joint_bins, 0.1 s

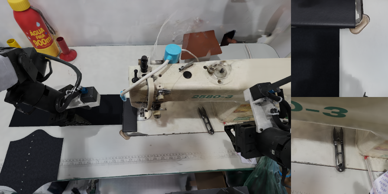R joints -32 41 42 -61 -21 -31, 186 -252 153, 59 7 -80, 10 -99 0, 48. L joints 6 97 63 -64 35 100, 270 146 80, -4 -57 -82, -100 3 3, 45. Camera 65 0 552, 48 -6 -88, -6 -100 4

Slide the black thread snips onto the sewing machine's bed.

127 124 113 140 126 127 133 130 127 133 120 128 131 126
